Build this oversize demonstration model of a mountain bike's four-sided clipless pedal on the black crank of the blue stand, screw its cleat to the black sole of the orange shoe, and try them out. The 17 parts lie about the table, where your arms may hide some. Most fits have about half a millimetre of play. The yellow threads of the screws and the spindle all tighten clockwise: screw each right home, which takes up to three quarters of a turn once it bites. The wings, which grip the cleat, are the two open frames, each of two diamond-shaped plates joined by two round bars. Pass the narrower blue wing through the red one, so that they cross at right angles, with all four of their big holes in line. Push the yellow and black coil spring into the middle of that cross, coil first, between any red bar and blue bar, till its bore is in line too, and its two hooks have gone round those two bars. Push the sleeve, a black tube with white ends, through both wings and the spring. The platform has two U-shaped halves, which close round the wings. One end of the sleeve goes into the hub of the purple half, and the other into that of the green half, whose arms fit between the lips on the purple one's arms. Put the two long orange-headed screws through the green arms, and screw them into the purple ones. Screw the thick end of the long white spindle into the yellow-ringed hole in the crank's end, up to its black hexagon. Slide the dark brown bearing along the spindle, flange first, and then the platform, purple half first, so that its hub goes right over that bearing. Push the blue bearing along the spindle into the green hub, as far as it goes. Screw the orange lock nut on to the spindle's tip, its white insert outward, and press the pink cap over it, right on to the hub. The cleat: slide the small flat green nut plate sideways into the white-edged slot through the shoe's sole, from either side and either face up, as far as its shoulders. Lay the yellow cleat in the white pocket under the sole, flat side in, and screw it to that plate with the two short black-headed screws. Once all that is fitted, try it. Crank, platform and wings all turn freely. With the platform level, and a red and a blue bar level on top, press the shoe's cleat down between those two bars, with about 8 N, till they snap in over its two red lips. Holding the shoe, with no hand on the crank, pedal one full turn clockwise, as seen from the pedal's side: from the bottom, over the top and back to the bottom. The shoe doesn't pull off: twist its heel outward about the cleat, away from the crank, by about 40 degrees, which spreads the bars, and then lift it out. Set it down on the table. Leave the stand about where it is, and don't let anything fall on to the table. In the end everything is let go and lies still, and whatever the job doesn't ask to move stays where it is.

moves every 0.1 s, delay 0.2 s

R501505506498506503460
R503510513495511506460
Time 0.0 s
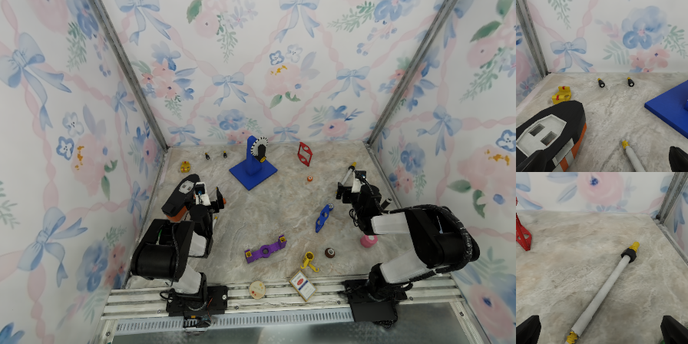C552 R602689383511535593599491492094 L447681371485514598599502515094

R504513519494517508479
R506510522495521509500
R507510520496524508500
R509511516496524507500
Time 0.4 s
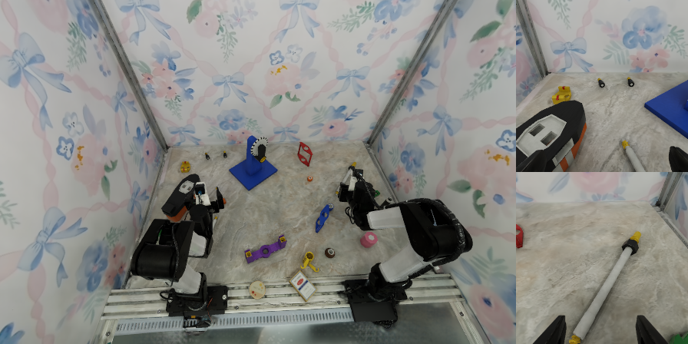C552 R601693387517541590599494484054 L447681371485514598599502515094

R509508509498520505500
R509507506499519504500
R507505506499519502500
R505504509500518502500
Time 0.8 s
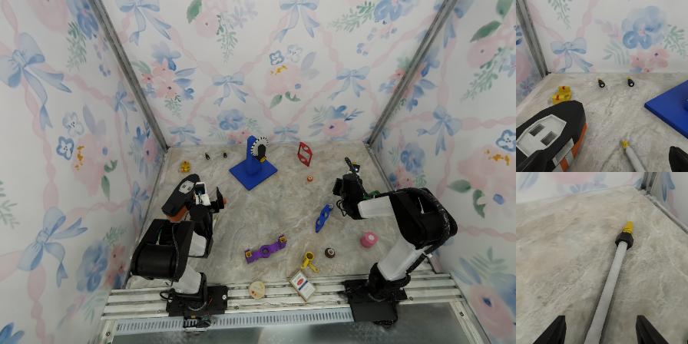C552 R601697392530546583594499467054 L447681371485514598599502515094

R504500507501514501500
R505501504501515500500
R504501504501515500500
R502501507502516499500
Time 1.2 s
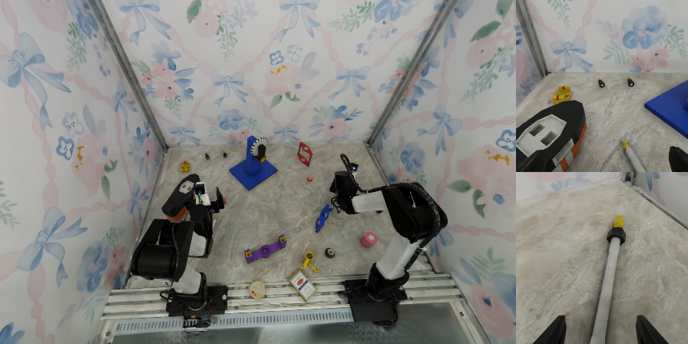C552 R601699394540548578589500455054 L447681371485514598599502515094

R502500506502515499500
R504499502502512499500
R505498500501508499500
R505497499501506499500
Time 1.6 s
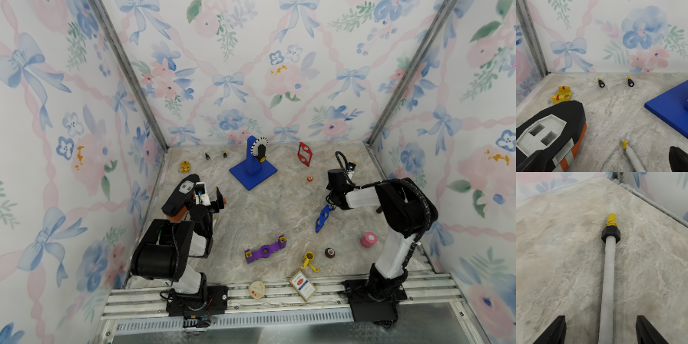C552 R600700396548548573584500445054 L447681371485514598599502515094

R504496501501504498500
R503495502502504498500
R503495503502503499500
R502496502
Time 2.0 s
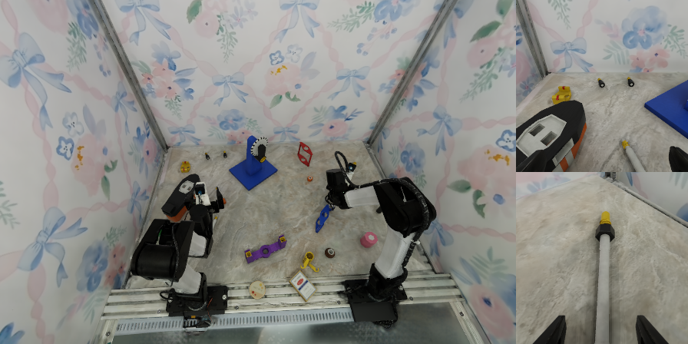C552 R601701395551548572582500442054 L447681371485514598599502515094

R501498501
hold
hold
hold
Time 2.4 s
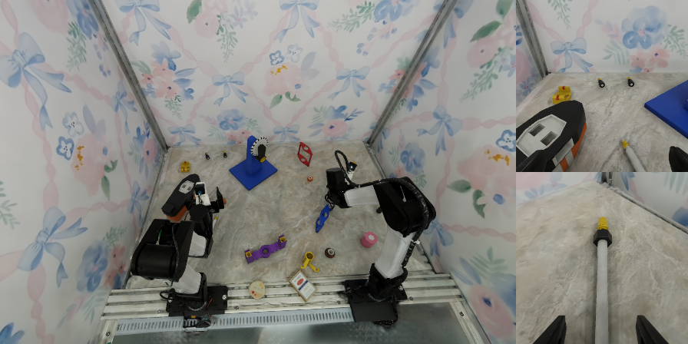C552 R602699396553547571580500440054 L447681371485514598599502515094

hold
R508508510
R516515518500500500500
R514514518
R516512519
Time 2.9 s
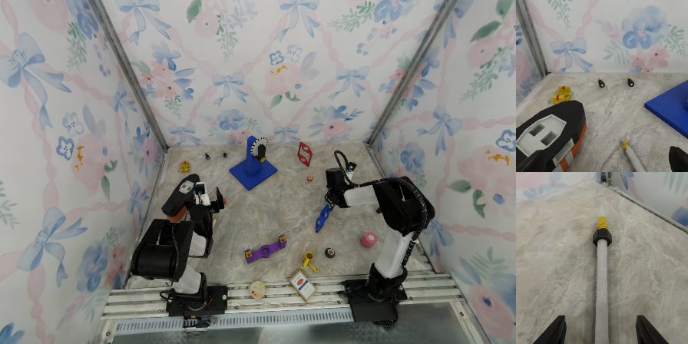C552 R602701397553547571580500440054 L447681371485514598599502515094

R512506521
R511506523503498501500
R509504517502498501500
R507504514502497500500
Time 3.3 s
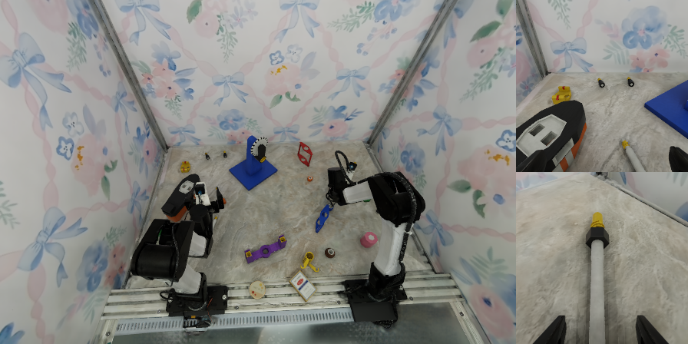C552 R607706402555547569578499438054 L447681371485514598599502515094

R506503512502497500500
R506504513502497501500
R506503511501497501500
R505501511502497501500
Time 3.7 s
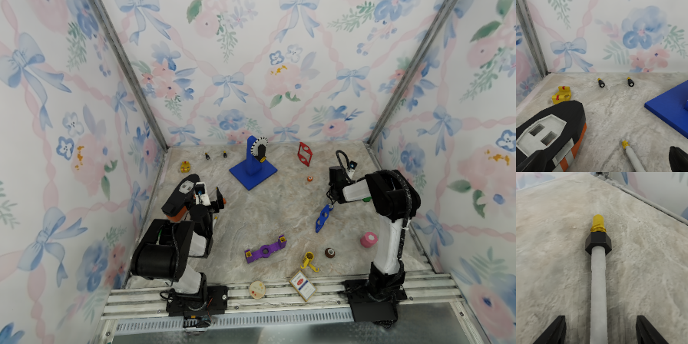C552 R609709405555547569578498438054 L447681371485514598599502515094

R505501510502497501500
R505503511
R506503510
R504502508
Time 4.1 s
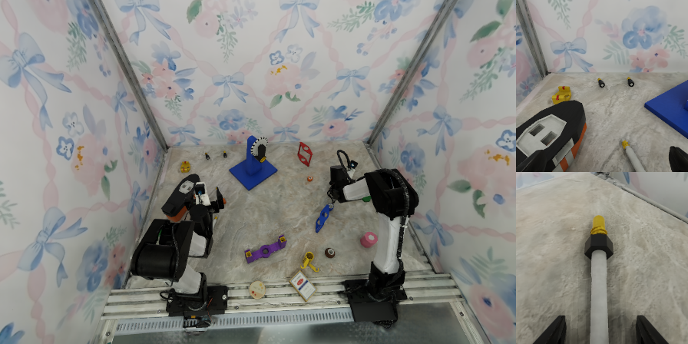C552 R611710407555547569579499438054 L447681371485514598599502515094

R503502505
R502502503
R501502503
R502502503
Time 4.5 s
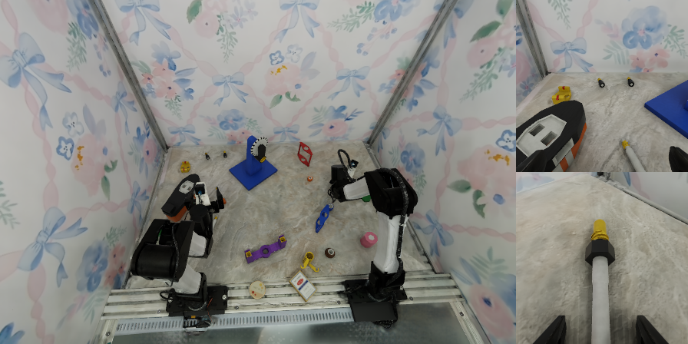C552 R612710409555546570579500438054 L447681371485514598599502515094

R502502503
R501502502
R500502501
R500502500
R500502499
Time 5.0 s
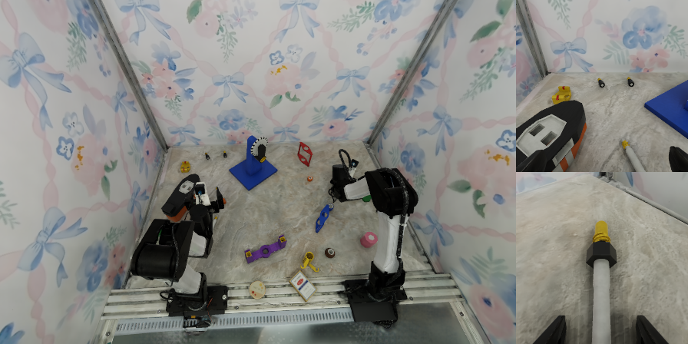C552 R612710410553546571580501440054 L447681371485514598599502515094

R500502499
R500502498
R500502498
R500502498
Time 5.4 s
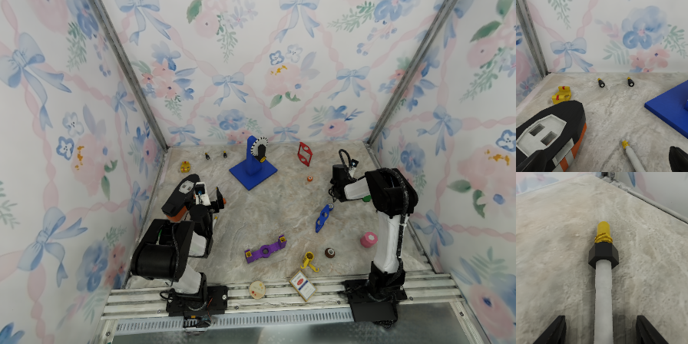C552 R612710410553546571580501440054 L447681371485514598599502515094

R500502498
R500502498
R500502498499501500460
R500502498499501500460
R500502498499501500464
R501502498499501500485
R500503497498500499487
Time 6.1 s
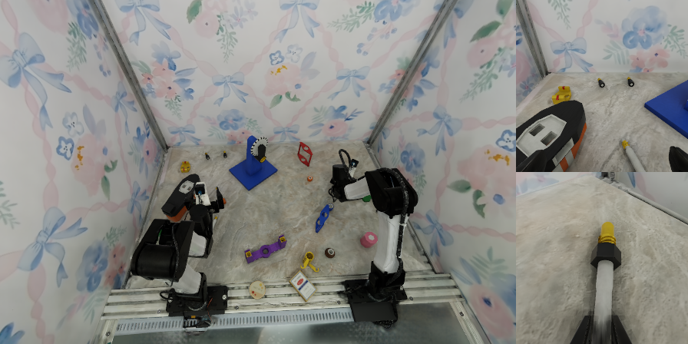C552 R612710410553546572580501440015 L447681371485514598599502515094

R501503497498500499487
R501503498498500499487
R501503498
R500503498
R500503498
R501503498
R500503498
R500503498
R500503498
R501503498
R501502498
R501502498
R500502498
R501502498
R501502498
R494481496499498500490
R487459494498495500490
R472446486498489501490
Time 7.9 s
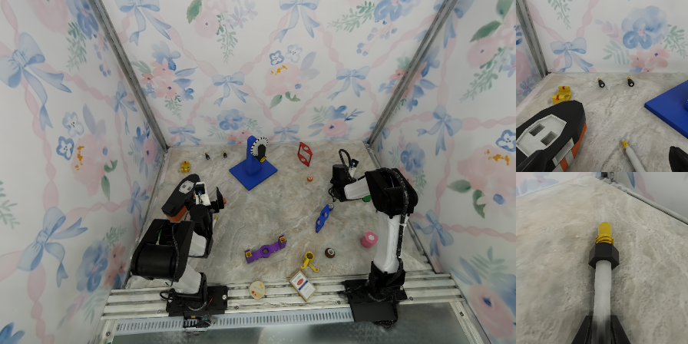C552 R612710410553546571580501440014 L447681371485514598599502515094

R457435484502482503490
R461440496508484504490
R462446500511484506490
R464453499511485506490
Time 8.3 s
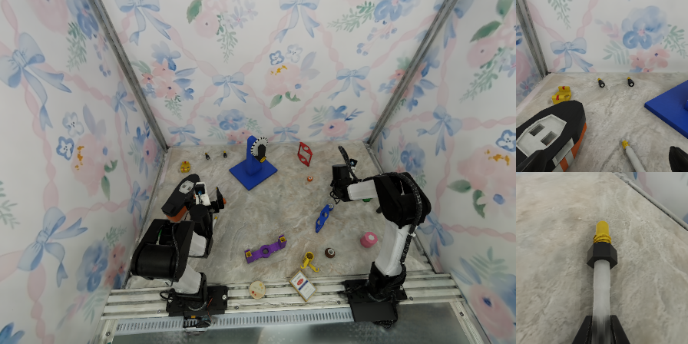C552 R607704401548554569585491448013 L447681371485514598599502515094

R461454492510483507490
R456448491512481507490
R454445491514480508490
R457448491514480508490
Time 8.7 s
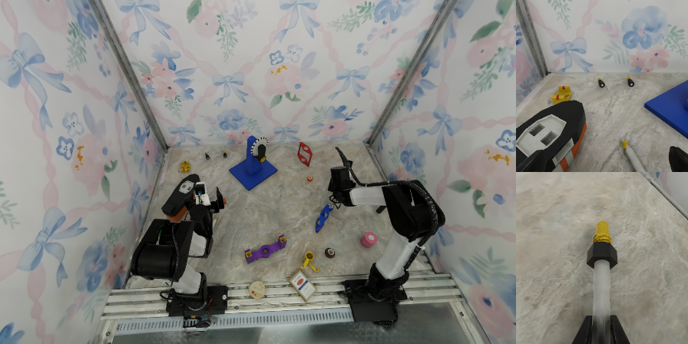C552 R598700394538558572591489461013 L447681371485514598599502515094

R458453488513480509490
R457455487513479509490
R459457489513481509490
R455457492513479509490
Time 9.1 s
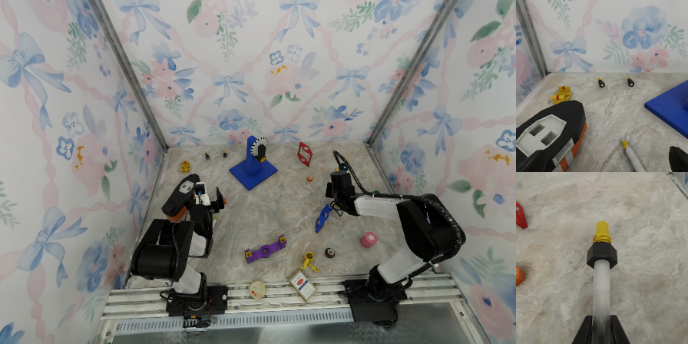C552 R588694385522560577597491479013 L447681371485514598599502515094

R451457495512477510490
R458459500512481510490
R454458506513480510490
R449458510513478510490
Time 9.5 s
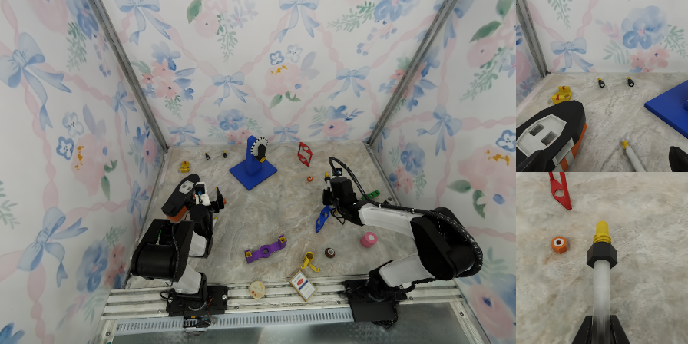C552 R579692377506562579600493498013 L447681371485514598599502515094

R453458512513481510490
R448455516514480511490
R445451520514479511490
R446449522515480512490
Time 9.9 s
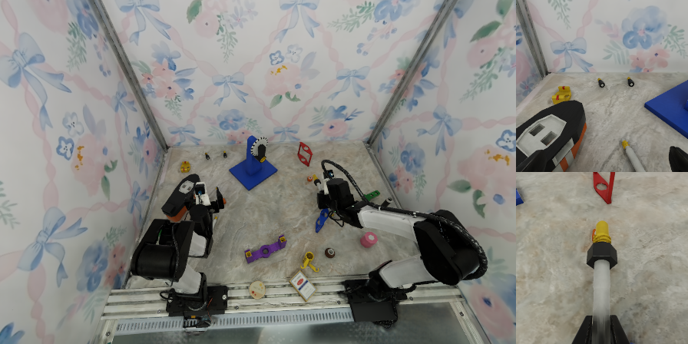C552 R569692374492564577599494515013 L447681371485514598599502515094

R443448520515479512490
R441449517515478512490
R445450516514480512490
R443448515515479513490
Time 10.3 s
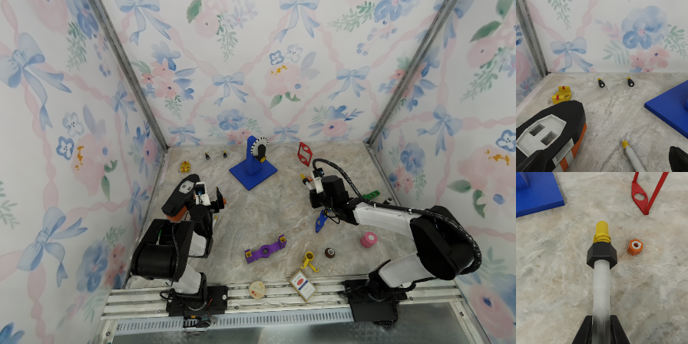C552 R558690375478564574595495532013 L447681371485514598599502515094

R444447515515480513490
R445447514515480513490
R454448514514484513490
R459448514514486513490
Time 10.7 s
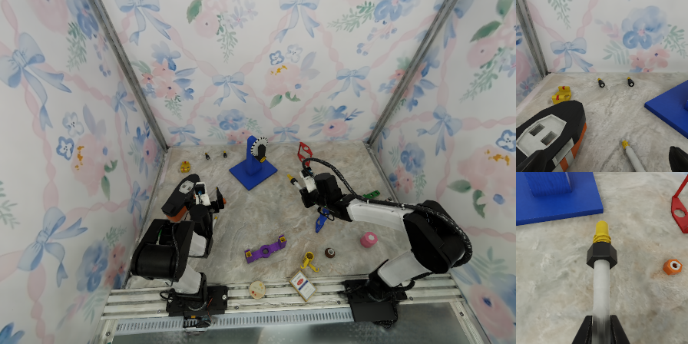C552 R547689375465564569588497548013 L447681371485514598599502515094

R462449514514488513490
R462450513514489513490
R464451513514490513490
R468451513514491513490
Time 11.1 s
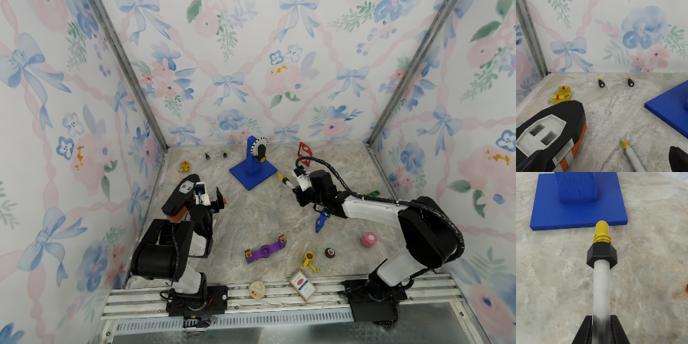C552 R540688376457563565582498557013 L447681371485514598599502515094

R471450516514493514490
R473449518514495514490
R473448520514496514490
R473448521514496514490
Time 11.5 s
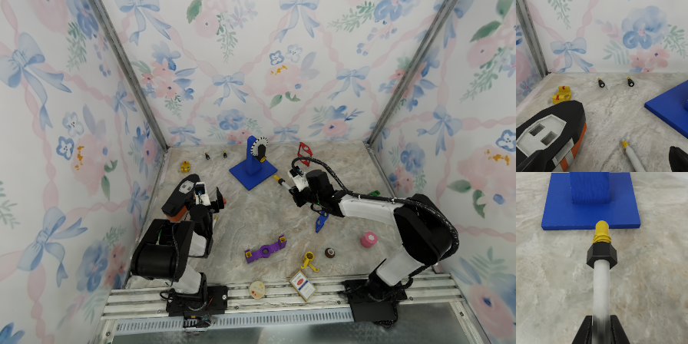C552 R536688376454563563580498561013 L447681371485514598599502515094

R474448520514496514490
R477450517513496513490
R478450514513496513490
R479450513513496513490
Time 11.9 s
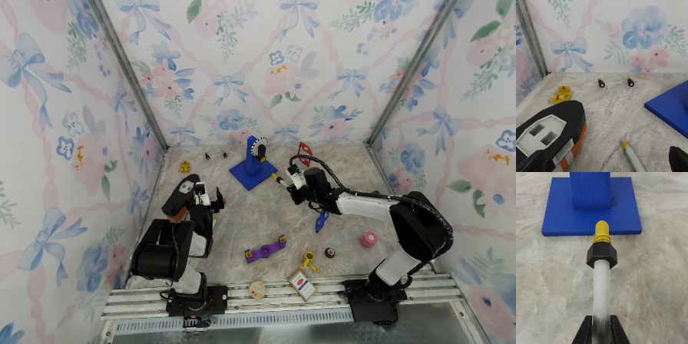C552 R534688378454563563579498561013 L447681371485514598599502515094

R479451513513496513490
R479451513513496513490
R482454512513497512490
R486461510511498511490
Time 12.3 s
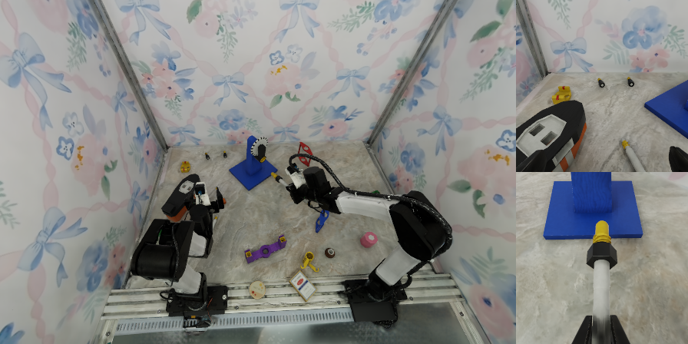C552 R533686379452561563579498562013 L447681371485514598599502515094

R492469507509499508490
R495476506507500506490
R497482505505501505490
R499491503503501503490
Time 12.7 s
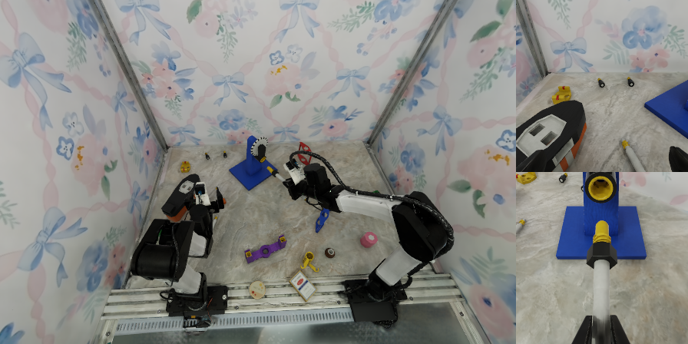C552 R529679380446554565577500564013 L447681371485514598599502515094

R500498501
hold
R501503499
R502504499
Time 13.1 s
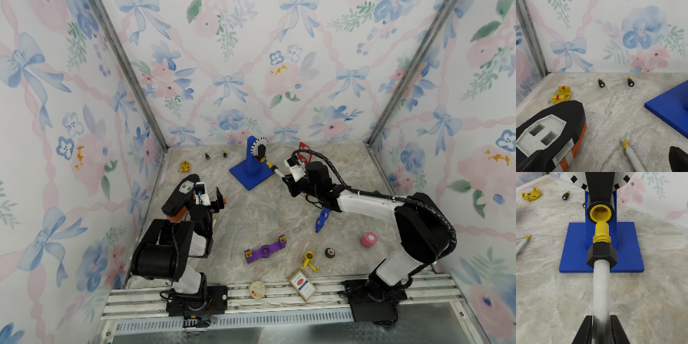C552 R528675382444549567577500564013 L447681371485514598599502515094

R502503499
R501504499
R501504499
R501503499
R502503499
R502503499
R499503501
R497504503499499499490
R496503504
R494504506
R493504508
R493506507
R495509505498499498490
R497509504497499498490
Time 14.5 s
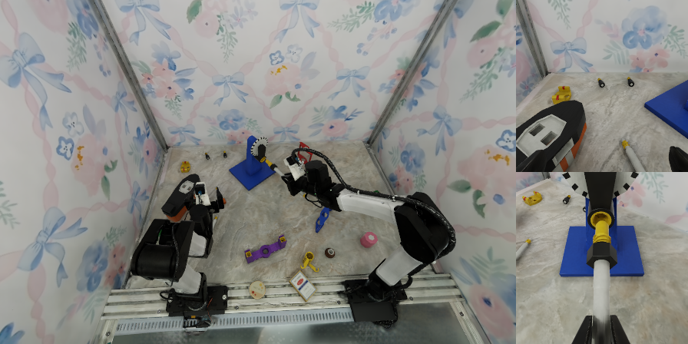C552 R527674383444547568577500564013 L447681371485514598599502515094

R497509504498499498490
R497509503498499498490
R498510503497499498490
R498508502498499498490
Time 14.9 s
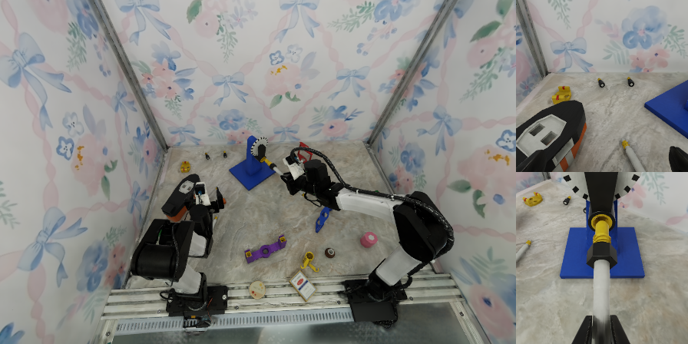C552 R527674383444548568577500564013 L447681371485514598599502515094

R499504501
hold
hold
hold
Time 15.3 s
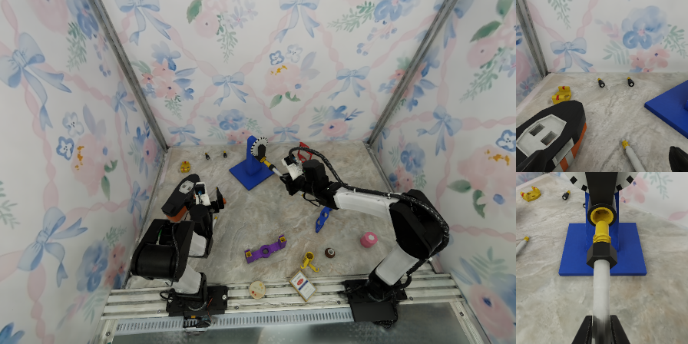C552 R526676384444550567577501564013 L447681371485514598599502515094

R498501504
R496500507
R494501509
R494500509
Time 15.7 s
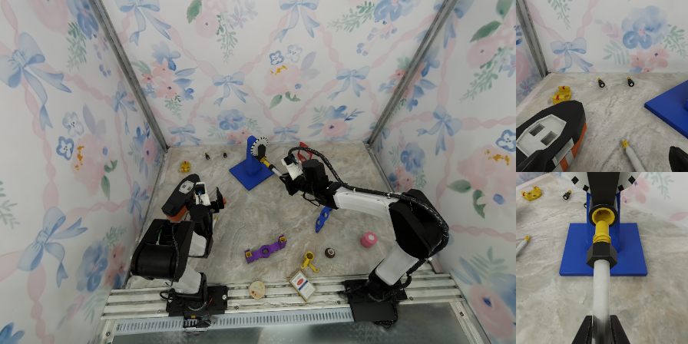C552 R526676384444550566576500564013 L447681371485514598599502515094

R494500509
R494500509
R494501509
R493501509
